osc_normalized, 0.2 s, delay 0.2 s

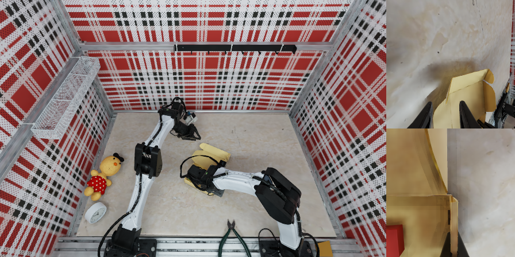R 257 -49 27, 34 -25 -91, -46 -88 7, 5. L 500 47 77, -5 -71 -70, -32 -66 68, 34. Camera -96 57 911, 62 1 -78, 1 -100 0

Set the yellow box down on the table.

[0.000, 0.000, 0.000, 0.000, 0.000, 0.000, 1.00, -0.052, 0.000, -0.032, -0.086, -0.161, -0.003, 0.28]
